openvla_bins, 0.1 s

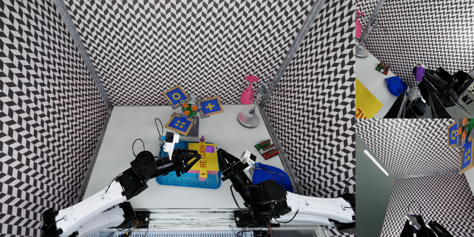R 158 124 592, -49 -77 40, -23 56 80, 6. L 66 134 587, 95 -29 12, 17 18 -97, 34. Camera 905, -1 -63 -78

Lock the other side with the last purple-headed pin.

128 128 128 128 128 128 0 128 128 128 128 128 128 92
